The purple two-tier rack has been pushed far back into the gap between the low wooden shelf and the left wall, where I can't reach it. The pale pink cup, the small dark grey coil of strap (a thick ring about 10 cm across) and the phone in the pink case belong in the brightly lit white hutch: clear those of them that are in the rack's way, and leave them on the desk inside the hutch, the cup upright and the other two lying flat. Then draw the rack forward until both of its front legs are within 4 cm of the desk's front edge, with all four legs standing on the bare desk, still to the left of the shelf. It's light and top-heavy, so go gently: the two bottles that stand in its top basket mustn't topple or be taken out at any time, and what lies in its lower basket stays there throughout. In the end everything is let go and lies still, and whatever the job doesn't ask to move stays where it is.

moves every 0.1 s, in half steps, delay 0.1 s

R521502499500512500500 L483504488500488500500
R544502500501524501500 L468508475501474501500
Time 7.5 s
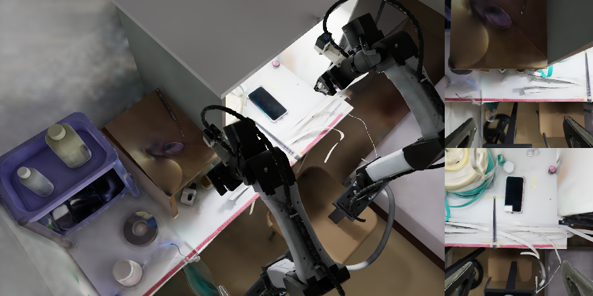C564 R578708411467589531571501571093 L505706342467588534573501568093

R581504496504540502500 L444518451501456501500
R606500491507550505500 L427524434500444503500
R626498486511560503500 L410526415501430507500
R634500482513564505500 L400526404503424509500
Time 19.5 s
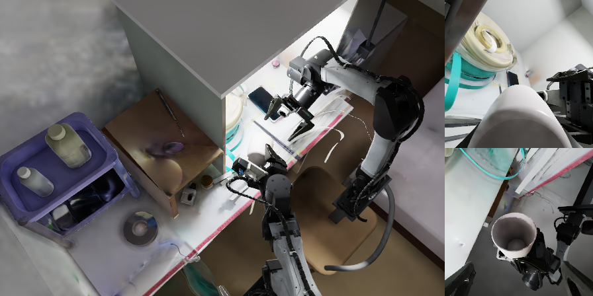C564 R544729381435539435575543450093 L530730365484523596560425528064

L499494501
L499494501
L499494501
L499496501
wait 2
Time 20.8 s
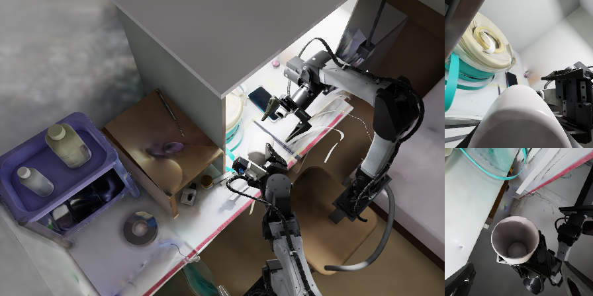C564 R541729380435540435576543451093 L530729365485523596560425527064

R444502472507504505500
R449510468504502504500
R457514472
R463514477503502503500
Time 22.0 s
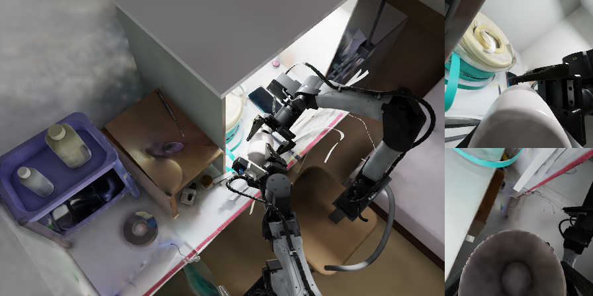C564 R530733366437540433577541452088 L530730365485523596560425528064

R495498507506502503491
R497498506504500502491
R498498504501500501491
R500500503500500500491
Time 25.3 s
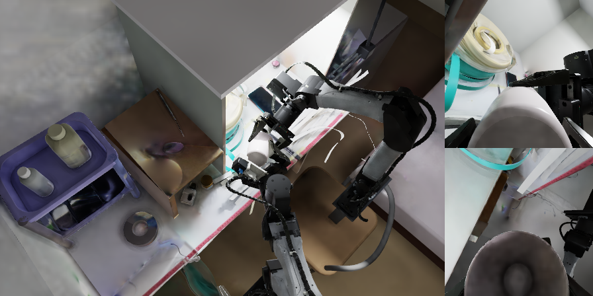C564 R530733367436541434576544453069 L530730365484523596560425528092

R544494544511494498500 L510536428477500496500
R539502568520498498500 L514532416479500498500
R535512579541500500500 L517526413479504501500
R535522579559502502500 L517514416481506504500
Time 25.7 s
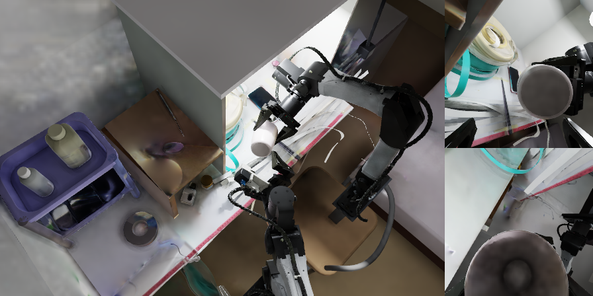C564 R533728376434543438574552457069 L532729355486525596560425529092

R536532586575502501500 L499504425480502508500
R536534600586504502500 L478494436478498512500
R535530620598504502500 L440478444475484517500
R532532631603504502500 L417470449475476520500
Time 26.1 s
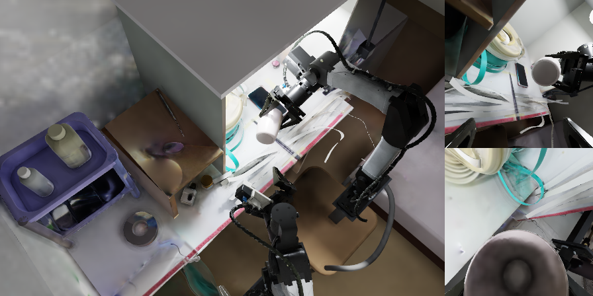C564 R538730389431557456571566475069 L530728343482530594561429535092

R530534641605504498500 L392470448471468522495
R530534644605504495500 L379472449467466520495
R530532650605504493500 L369474447464466517491
R530526655608504493500 L369470444465470516491
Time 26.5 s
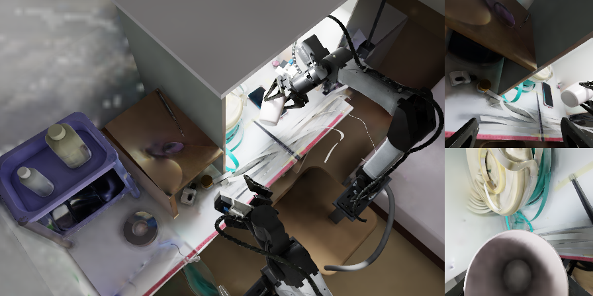C564 R542732408428568486568573507069 L509723333456540580554440560086

R531518662609506489500 L369468441468474516491
R533510668611510487500 L372466439468478516491
R530502674608516481500 L374468434471480513491
R527498679607520477500 L374466432473482512491
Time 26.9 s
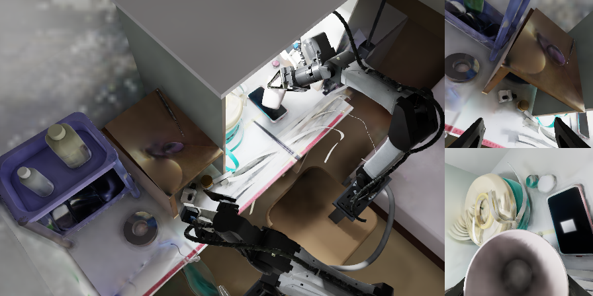C564 R546737430431569522571558540069 L483720320437552557537456582071

R510494684600526473500 L378470428474482513491
R496502689593530471500 L382470426474484513494
R480512682583534469500 L392484437473488515500
R466502678580536472500 L394484445471490519500
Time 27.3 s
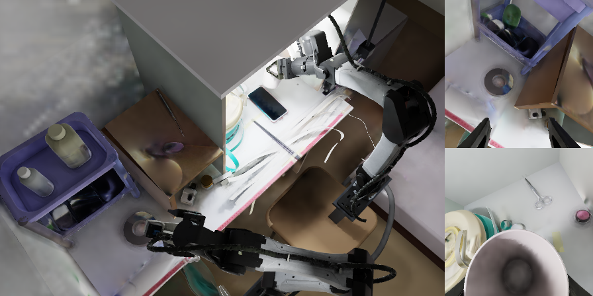C564 R546740449440564548578534552069 L466721309432560543526466590062

R452494654573532479500 L396510468464494517500
R450492634566530483500 L393530482458496517500
R465508601551526488500 L394556506457500515500
R479524577539524492500 L396568529460504515500
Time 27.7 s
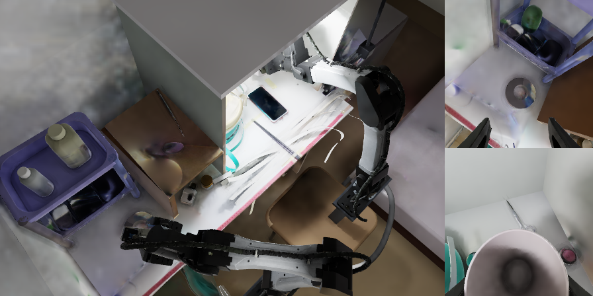C564 R537748467451557566584511553069 L452729304431565531524481595062

R498528551527522494500 L407580538468506513500
R507528540521520497500 L417590534477504510500
R509504533521518499500 L437590517483502508500
R510492529520516501500 L454588510488500505500
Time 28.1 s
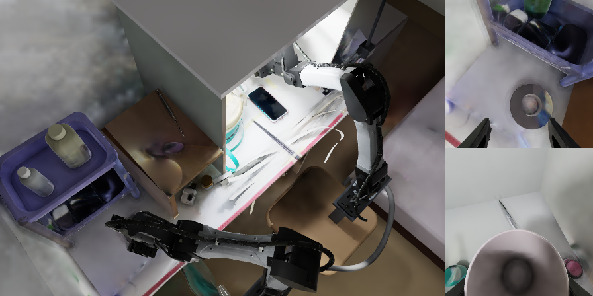C564 R535756471455555570586504552069 L441746310433570524528495596062

R512492524517516501500 L469568504493500504500
R512496522516516499500 L476552503494500503500
R513498520514516498500 L480526505
R513498520514516498500 L484510504497500506500
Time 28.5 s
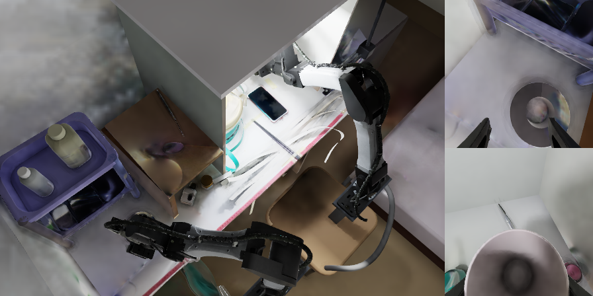C564 R534755472455553572586503551069 L438758311435573521528498596062

R512500519513514499500 L489504502
R511500515510512499500 L491504503
R508496512508508500500 L493506501
R505492509506506500500 L493506501
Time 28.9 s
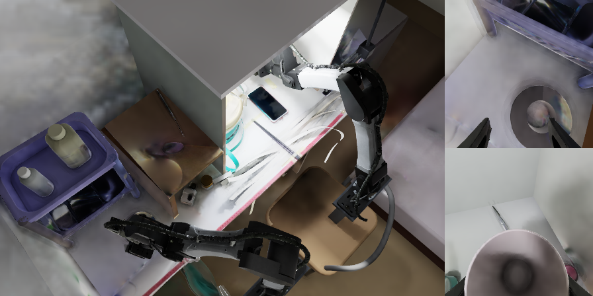C564 R536756474459551576588500547069 L437758311434572521528498596062

R501490504 L496508501
R500494503 L497506500
hold
hold
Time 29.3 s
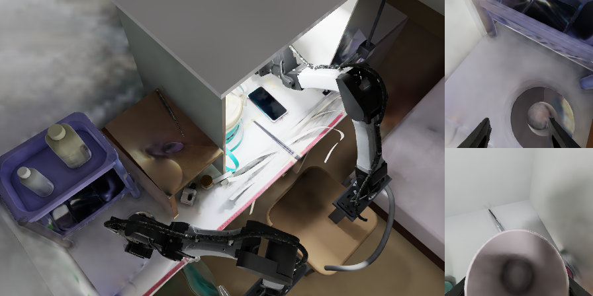C564 R536755475461549578589499545069 L436759311433572520528499596062

hold
hold
R497506500500498503500 L488508505503500506500
R496512501503498503500 L476514509504500510500
R497526497 L477538510503500509500
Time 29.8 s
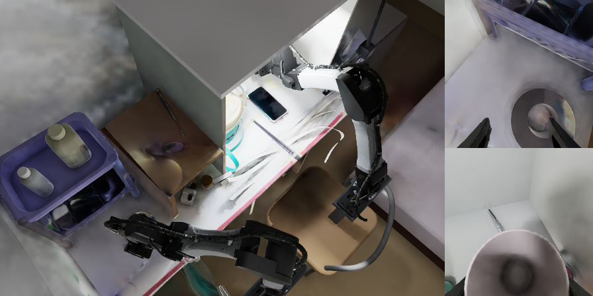C564 R536755475461549578589499545069 L435760311432571520528500596062

R500540492497498500500 L481554509501500504500
R502538490 L490556507
R500526492 L494550503501500501500
R499512496 L499538501501500501500
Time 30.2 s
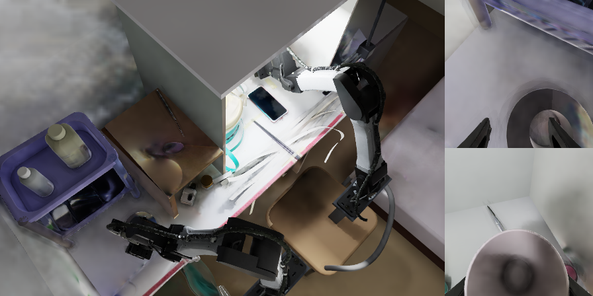C564 R536759474461549578589499545069 L434770312433572520529500596062

R499506496 L499530501500500500500
R499508496 L499516501
R499508496 L497506503
R499508496
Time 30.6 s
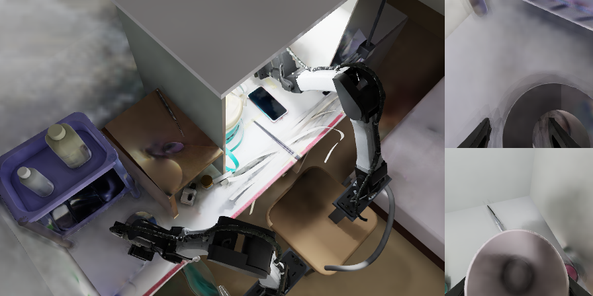C564 R536759474461549578589499545069 L434775312434572520529500596062

R499508496
R499512499501498501500
R497516500
R499526501
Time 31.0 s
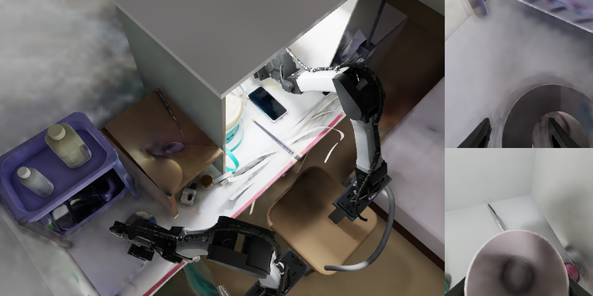C564 R536760474460549578589500546069 L434775312433572520529500596062

R500528500500500500500
R500518500
R500506500
R500504500499500499525 L500500500501500499495
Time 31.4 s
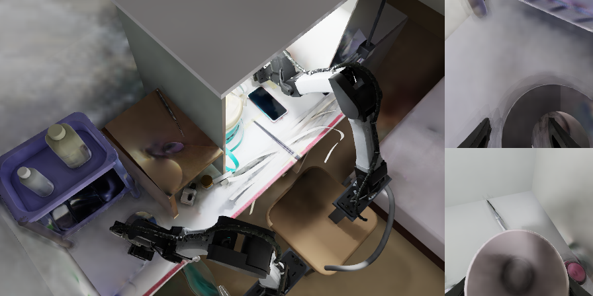C564 R536764474460549578589500546069 L434776312433572520529500596062

R501504499499500499526 L500500500501500499495
R503508497497500497515 L500500500501500499490
R504514496494500497500 L500500500501500499490
R504516496493500495500 L500500500501500499490
